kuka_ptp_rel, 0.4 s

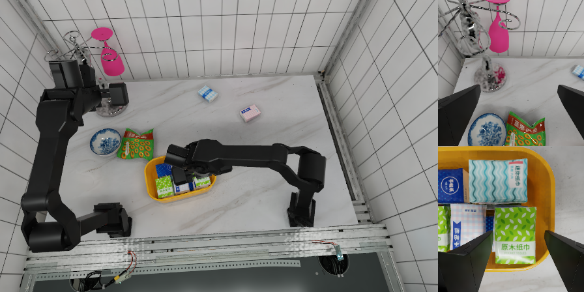R joints 71 102 76 -55 13 57, 154 22 97, 27 7 -96, 22 -98 -1, 58. L joints 0 69 74 -43 -1 0, 351 306 306, 79 1 -62, 1 -100 -1, 86. Camera -169 -16 893, 47 -3 -88, -6 -100 0

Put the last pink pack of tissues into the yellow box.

R: PTP_REL {A1 -19.69, A2 -5.12, A3 -5.10, A4 5.59, A5 -3.20, A6 -23.46}
R: GRIP(86.0)
